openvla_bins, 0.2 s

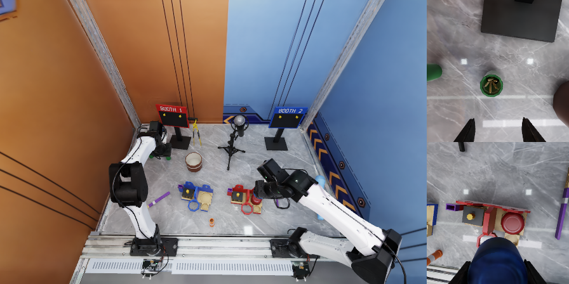R 206 211 753, -16 34 93, 99 10 13, 52. L -264 64 964, 2 33 94, 100 0 -3, 47. Camera 892, -1 -63 -78

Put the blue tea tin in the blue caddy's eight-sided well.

113 130 129 128 125 129 123 127 128 132 128 128 128 127
